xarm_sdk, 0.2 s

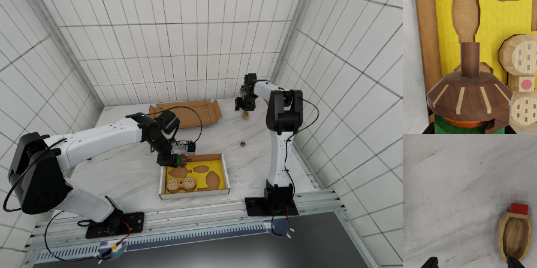R 534 -318 71, 43 4 -90, -6 -100 -7, 58. L 193 69 112, 3 -29 -96, -100 7 -5, 48. Camera -164 -1 675, 66 -7 -75, -11 -99 0
right.set_servo_cartesian([533.6, -317.7, 71.0, -175.3, -25.0, -5.2])
right.set_gripper_position(531)
left.set_servo_cartesian([192.7, 69.0, 112.4, -176.8, -16.5, -94.8])
left.set_gripper_position(443)

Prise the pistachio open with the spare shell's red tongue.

right.set_servo_cartesian([525.2, -347.6, 69.2, -178.7, -23.9, -7.5])
right.set_gripper_position(515)
left.set_servo_cartesian([189.3, 85.4, 97.0, -180.8, -12.2, -91.7])
left.set_gripper_position(344)
